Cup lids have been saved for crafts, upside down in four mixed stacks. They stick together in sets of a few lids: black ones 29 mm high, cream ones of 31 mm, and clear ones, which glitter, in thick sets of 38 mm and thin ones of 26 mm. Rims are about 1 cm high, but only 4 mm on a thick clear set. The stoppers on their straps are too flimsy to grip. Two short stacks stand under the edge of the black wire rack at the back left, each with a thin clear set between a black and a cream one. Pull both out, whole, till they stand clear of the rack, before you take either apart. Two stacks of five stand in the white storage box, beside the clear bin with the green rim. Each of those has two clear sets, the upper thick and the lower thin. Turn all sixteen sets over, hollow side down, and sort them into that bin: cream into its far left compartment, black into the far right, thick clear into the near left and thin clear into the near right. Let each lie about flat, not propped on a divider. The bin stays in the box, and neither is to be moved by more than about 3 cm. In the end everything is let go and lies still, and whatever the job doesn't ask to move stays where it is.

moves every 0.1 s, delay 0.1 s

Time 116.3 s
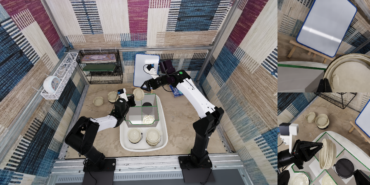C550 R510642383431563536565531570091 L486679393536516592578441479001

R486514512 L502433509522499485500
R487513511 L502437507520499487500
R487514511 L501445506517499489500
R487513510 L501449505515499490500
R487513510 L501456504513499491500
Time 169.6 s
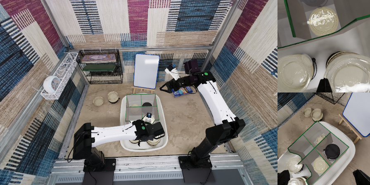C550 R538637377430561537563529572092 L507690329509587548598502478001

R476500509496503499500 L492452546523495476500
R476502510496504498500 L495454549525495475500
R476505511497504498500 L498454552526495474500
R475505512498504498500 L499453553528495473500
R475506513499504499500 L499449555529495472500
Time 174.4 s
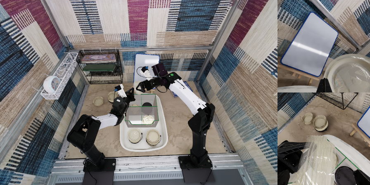C550 R503650389432564537566530569075 L487662396537492593569436467001

R500499499500499500460 L501502500
R500499499500500500470
R501499500500500500478
R501499499500499501485
R500498498500499501486
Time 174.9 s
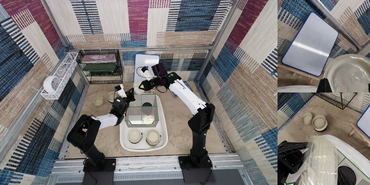C550 R503650389433564538567529569037 L486663396536492593569436467001

R499498498500498501486
R499498498500498501487
R499498498 L500501500499500501521
R498498497 L500501501499500501521
R498498497 L500501501500500500515
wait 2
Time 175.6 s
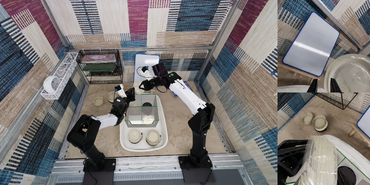C550 R503650389432564537566530569036 L486663397536493593570436468020

hold
R501500500 L496499493
R502501502 L492498485
R506502506 L486496475
R509505510 L480495468
R511506508503500493490 L476486475502498500505
R512507505506499488490 L473479486503496499505
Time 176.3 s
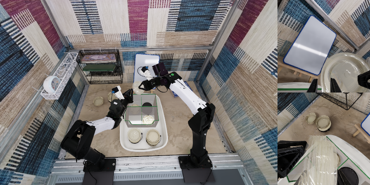C550 R503649389430562534562532572036 L482659390536489593569436466021

R510507502507498485490 L477482495503496500500
R507509495510498481490 L476502501494497506500
R503512489512497477490 L475518505486498511500
R498515482513496473490 L471526510480498515500
R498512480514496472490 L471528512478499517500
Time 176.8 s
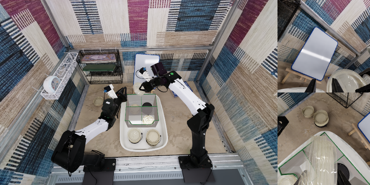C550 R503651385436569534559516579036 L471652389530491595572437471025

R500510482516496472490 L471534513476501519500
R502513483516497471490 L471540512474502519500
R503515483516497471490 L471543512473503519500
R502513484517498471490 L471545512473503519500
R502512485518498471490 L471549513472503518500
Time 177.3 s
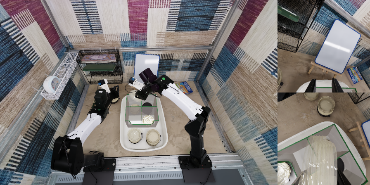C550 R496654370452579538545485588036 L455656396526520595585449488025

R502512486518498471490 L471553512471504518500
R502515487518498471490 L470553511472504518500
R502517489518498471490 L469550511473504518500
R507513497515501477490 L480541504479504513500
R507513499515501478490 L480540503479504513500
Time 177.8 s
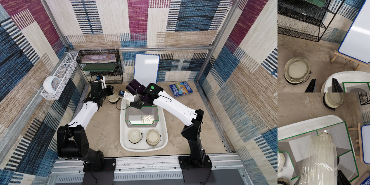C550 R491659360468583546528462588036 L443667402520548586593463499025

R506513498517500478490 L477541504479503513500
R507510501515501481490 L479534505483502511500
R505518499515499479490 L476540505482502512500
R507525502515499478490 L474544504480502513500
R509524505513501480490 L477536505483501512500
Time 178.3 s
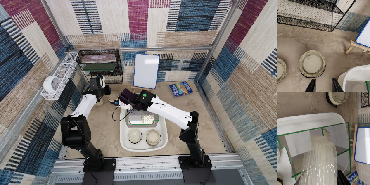C550 R489663354479581554514448584036 L436676406516565574597475502025

R507515508511502486490 L477539501482500512500
R506504512510504492490 L480539496483501511500
R508500513509504494490 L481537497484501511500
R508500512508504495490 L482535496485500509500
R508500511507504495490 L484532494487500509500
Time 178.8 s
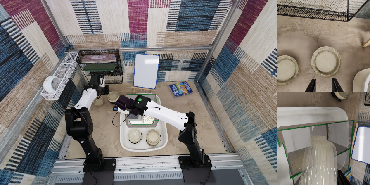C550 R489668353485581557506443582036 L429684409508577563599487503025

R508501510507504495490 L486527494489500508500
R507500509506504496490 L487525494490499507500
R506501507505503496490 L488523495491499507500
R504500505504502497490 L488523495491499506500
R502501503502502498490 L489523495491499506500
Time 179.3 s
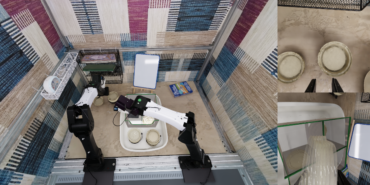C550 R490668356490578562505438578036 L426690408503583556600494504025

L489523495491499506500
L490521495492499505500
R500498499 L492518494493499504500
R500497499 L494515495494500503500
R500496499 L494513495495500502500
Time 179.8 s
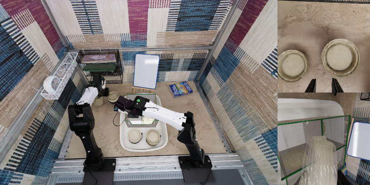C550 R491669356492577563505437578036 L425692408500585553600498504025

R500496499 L495513496495499502500
R500497499 L495514495495499502500
L495513496496499502500
L496509497497500501500
L498504497
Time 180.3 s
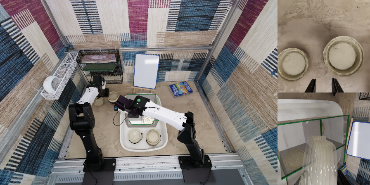C550 R491668356492577563506437578036 L424694408498586551600500504025

L499503498
L500502499
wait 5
R499514502496499499490 L501506505
R498528504492499498490 L501512510
R497542507489499497490 L501516515
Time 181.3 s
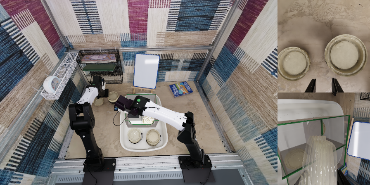C550 R490669356491579561505439579036 L423697407498587548600500504025

R497553509487499495490 L501513520
R498548509489500495490 L501504521504500500500
R498546508489499496490 L502500522506500500500
R497545507489499497490 L502502523506500500500
R498539507490498497490 L502502521505499500500
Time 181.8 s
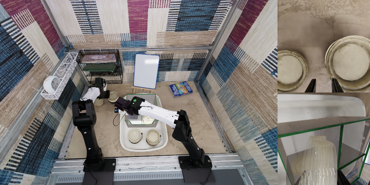C550 R489684358495587550504450587036 L423705411498588547600500504025

R499540507490499497490 L503504519504499500500
R499536506490498497490 L503502516504499500500
R499531505491498498490 L502500515504499500500
R499526506493498498490 L502499514504499500500
R498518505495499499490 L502498513504499500500
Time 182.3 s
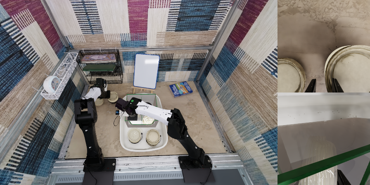C550 R489697359499592539502461592036 L423709415498588547600500504025

R498514505496499500490 L502499511504499500500
R499512505496499500490 L502500509503499500500
R500513505496499499490 L502501508
R501514506497499499490 L502503507
R502514505496499498490 L502504507
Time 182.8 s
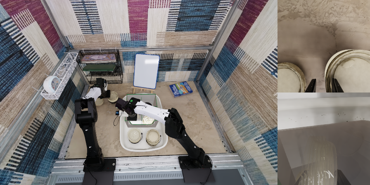C550 R488700360499593536502464593036 L422709416498587549600500504025

R502514504496498498490 L502505507
R502512504497498498490 L503505505
R502512504498499498490 L503505504
R502511504 L503505503
R502511504 L503505503
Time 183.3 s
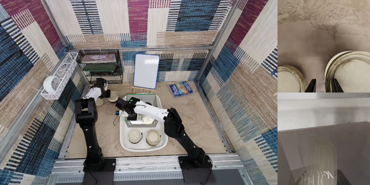C550 R488701360499594534502466594036 L422709417498587550600500504025

R503511504 L503505503
R503511504 L503505502
R502511504 L502505500
R502510503 L502504498
R502509503 L502504497
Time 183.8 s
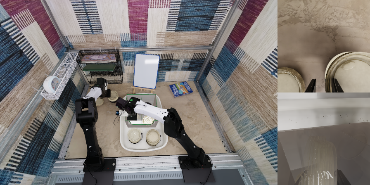C550 R488703361499594533501467594036 L423709419497586551600500505025

R502502499 L502504497
R502502498 L501504497
R502502498 L501504497
R502502498 L501504497
R502502498 L501504497
R502502499 L501504498
R502502498 L501503498
R502501498 L501503498
R502501498 L501503498
R502501498 L501503498
R502502498 L501503498
R502502498 L501503498
R502501498 L500503498
R502501498 L500503498
R502501498 L500503498
R502501498 L500503498
R502501498499500499514 L500503498499500500475
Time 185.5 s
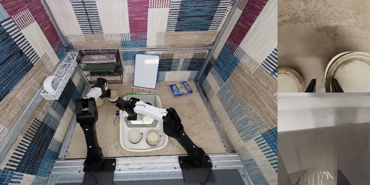C550 R488704362500594534501466594036 L423709419497586551600500505025

R502501498499500499505 L500503498499500500475
R502501498 L498503497499500501491
R502501498 L496503496
R501500498 L497503496
R501498498 L497503496
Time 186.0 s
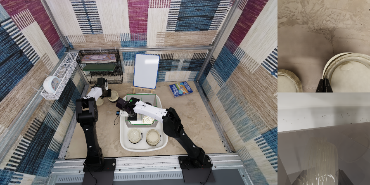C550 R488705362500594533501467594041 L424709420498585552600500504002

R501496499 L498503496
R501494496496499503500 L498500497
R502491492492498505500 L499497498
R503490487484498506500 L499491498
R503487482478497507500 L499486499
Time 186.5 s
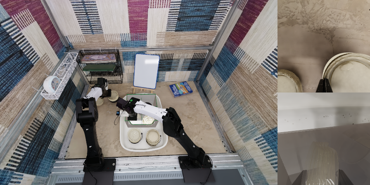C550 R488705362499595530502470595041 L424709420498585552600500504002

R504486478482497508506 L499478499
R501490478488497509506 L499470500
R500493477494497509506 L506457500506500497499
R498485481498498510500 L513446501512500493499
R498485486500498508500 L513446505514500493499
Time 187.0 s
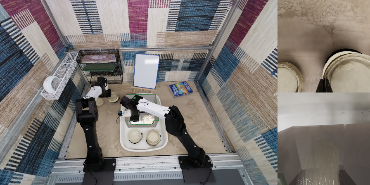C550 R491706357491599514502486599047 L424709416499589545600499505002

R496485489499498506500 L521437503521500489499
R496484490499498505500 L529428507528500486499
R497484490499498504500 L526428512529500488499
R497484490499498504500 L519428524528500491499
R497483490499498504500 L510433533526500494499
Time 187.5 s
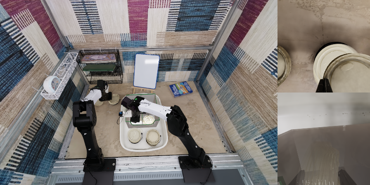C550 R491706356489598515502486599047 L431706408507587548599489506002

R497484491499499504500 L506439529523500496499
R497486492499499503500 L517434521527500491499
R497490494 L529427515533499487499
R497496495 L527426516532500488499
R497500496 L520423526531500491499
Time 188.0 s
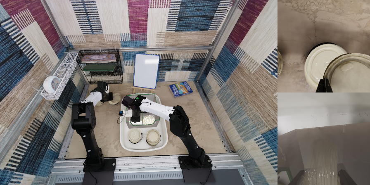C550 R491702355487598514502486599047 L435706405511584553598482507002

R497500497 L510425534528500494499
R497500497 L506434529524500495499
R497500498 L506436524523500496499
R498494498 L518430519528500491499
R499488498 L529426512532500487499
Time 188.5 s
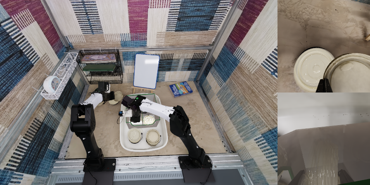C550 R491701354486598513502487599047 L439700408515577562597476505002

R501489499 L528432509530500488499
R504484501502501499500 L534431509531501486499
R507478502504502497500 L536429510533500484499
R507477502505502497500 L531433509531500486499
R508472505507505498500 L536428507532501484499
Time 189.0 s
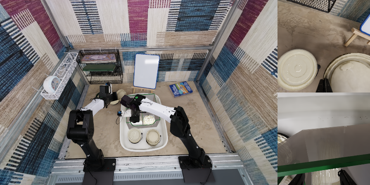C550 R490694350486598513499487599047 L447695404520563575593465505002

R511481509506506498500 L535429509529504487499
R511488512506506498500 L532430510527505489499
R509493515506505499500 L528432511524507491499
R508485517508507500500 L535429505527507488499
R507485519508507500500 L533433503525507489499
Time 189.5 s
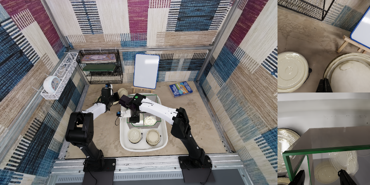C550 R491691347488598513499487599047 L452692405521554581591459503002

R507481521509508501500 L534436501524507489499
R509474525508511506500 L544434498526507486499
R512469528507515510500 L549433493529506484499
R513468529506515512500 L544437491528505484499
R515468531504517514500 L542436491528503484499
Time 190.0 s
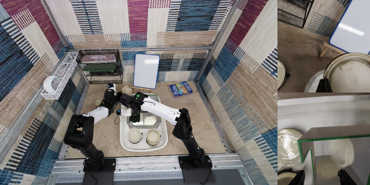C550 R492681347483597515506486599047 L466684402532536588585448491002

R517472534503517514500 L538433491529500483499
R514477534502517514500 L533428494530498482499
R514474536502517515500 L531424493531497481499
R514471537502517517500 L529424493532496480499
R513473536502516516500 L524430494529496481499
